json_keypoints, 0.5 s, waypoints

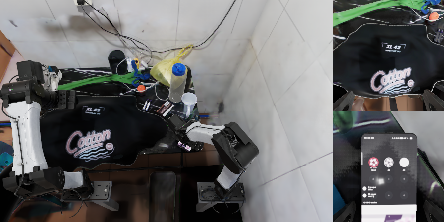R 258 -168 16, 34 -22 -91, -51 -86 1, 94. L 275 349 316, 47 0 -88, 3 -100 1, 95. Camera -161 -41 976, 52 -1 -86, 1 -100 2
{"right": {"points": [216.7, -142.3, 125.9, 286.9, -119.2, 15.5, 229.2, -217.5, 17.2]}, "left": {"points": [218.8, 349.0, 422.3, 277.0, 291.9, 317.2, 273.5, 406.4, 315.6]}}

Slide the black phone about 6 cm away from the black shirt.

{"right": {"points": [188.6, -124.6, 203.8, 260.6, -101.3, 94.4, 202.5, -200.1, 95.2]}}
